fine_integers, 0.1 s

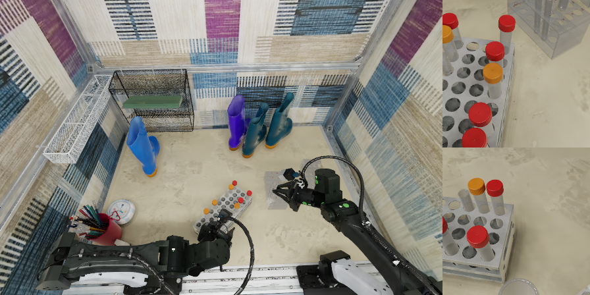R 256 -148 180, 49 73 -47, 82 -57 -2, 14. L 125 42 184, 67 -52 -53, -60 -80 2, 35. Camera -107 58 887, 63 -1 -78, -3 -100 -1
25558,-14835,17984,-20783,-10774,-12340,1399,12482,4168,18429,23740,-7730,13037,3535

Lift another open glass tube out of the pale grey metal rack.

26194,-16842,16835,-21569,-9840,-12983,1019,11609,8450,16592,24962,-5941,14112,3598
